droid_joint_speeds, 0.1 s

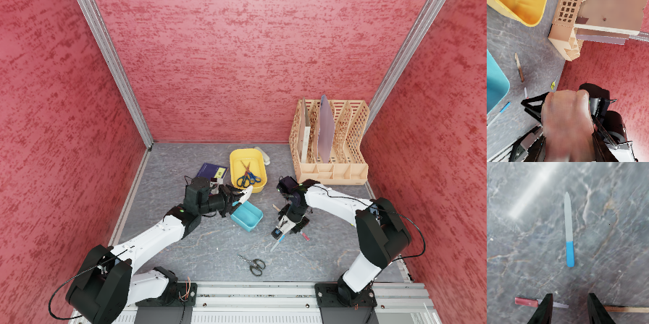R joints 33 98 63 -57 -9 -101, 222 -132 56, -12 10 -99, 72 70 -2, 32. L joints -29 70 36 12 33 -89, 277 50 207, 41 -86 -31, 31 -19 93, 37. Camera -125 58 885, 64 -1 -77, 0 -100 2

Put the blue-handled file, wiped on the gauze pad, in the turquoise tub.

[-0.03, -0.01, 0.00, 0.00, -0.01, -0.01, 0.65, 0.00, 0.00, 0.00, 0.00, 0.00, 0.00, 1.00]
